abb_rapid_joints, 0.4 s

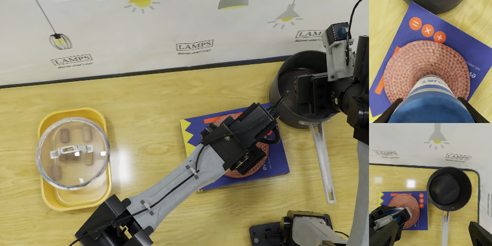R joints -13 76 99 -83 -7 -11, 275 -271 319, 51 1 -86, 0 -100 -1, 92. L joints -59 107 85 -49 0 0, 222 -132 107, 17 -27 -95, -85 -52 -1, 70. Camera 59 24 1056, 24 -4 -97, -16 -99 0
T_ROB_R: MoveAbsJ [-13.2,75.8,99.0,-83.3,-7.2,-11.2], vmax, fine, tool0;
T_ROB_R: g_MoveTo 92.2;
T_ROB_L: MoveAbsJ [-58.7,106.9,84.6,-48.9,-0.4,-0.1], vmax, fine, tool0;
T_ROB_L: g_MoveTo 69.6;

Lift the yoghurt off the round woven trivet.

T_ROB_L: MoveAbsJ [-57.3,103.7,89.2,-56.0,-0.5,-0.3], vmax, fine, tool0;
T_ROB_L: g_MoveTo 63.6;
